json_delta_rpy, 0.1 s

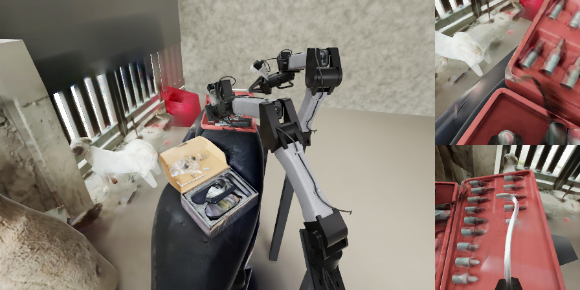R 199 -479 209, 87 -13 -47, -5 -98 18, 5. L 371 -352 139, 45 -72 -53, -84 -54 2, 13. Camera 235 607 625, 9 -82 -56, -99 -11 0

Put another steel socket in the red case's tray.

{"right": {"position": {"x": -0.5, "y": -0.3, "z": -0.4}, "grip": 0.00}, "left": {"position": {"x": 0.4, "y": -0.4, "z": -2.5}, "rotation": {"roll": -0.1, "pitch": 0.0, "yaw": -0.2}, "grip": 0.00}}
